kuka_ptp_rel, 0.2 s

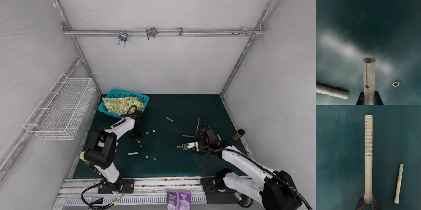R joints 25 59 29 -29 -13 -67, 207 -162 69, 35 40 -85, 92 1 39, 10. L joints -21 96 62 -56 3 -52, 262 191 53, -3 -6 -100, 53 -85 3, 11. Camera -126 68 882, 65 -2 -76, -2 -100 1

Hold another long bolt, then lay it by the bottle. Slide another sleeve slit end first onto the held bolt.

R: PTP_REL {A1 -0.22, A2 0.06, A3 -1.49, A4 5.54, A5 -1.58, A6 -2.85}
R: GRIP(0.0)
L: PTP_REL {A1 -2.29, A2 -0.31, A3 0.52, A4 -1.29, A5 0.70, A6 5.78}
L: GRIP(0.0)
